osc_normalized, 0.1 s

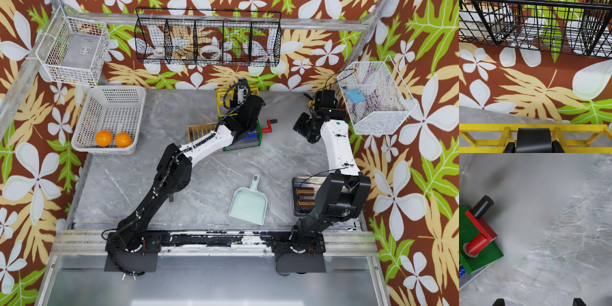R 387 -320 188, 43 10 -90, -44 -84 -31, 45. L 539 -81 240, 98 17 -13, 17 -99 0, 23. Camera -161 -26 981, 49 -2 -87, 0 -100 2

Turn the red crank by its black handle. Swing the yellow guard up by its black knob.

[0.000, 0.000, 0.000, 0.000, 0.000, 0.000, -0.01, 0.034, 0.000, 0.006, -0.009, -0.011, -0.009, 0.56]
